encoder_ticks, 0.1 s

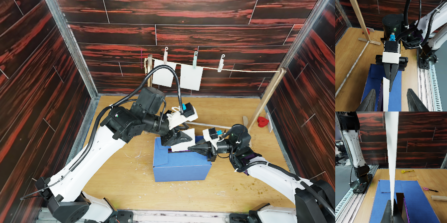R joints 28 76 37 32 -68 -5, 224 -29 260, -6 100 -4, 100 6 -4, 2. L joints -40 83 101 -59 33 24, 217 -3 380, 11 -82 -56, -99 -16 3, 46. Camera -101 53 893, 63 2 -78, 3 -100 0
2363,2909,2467,2415,1275,1997,2,1588,2995,3201,1371,2423,2318,46

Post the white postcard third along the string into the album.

2363,2909,2467,2415,1275,1997,0,1580,3002,3195,1393,2400,2305,47
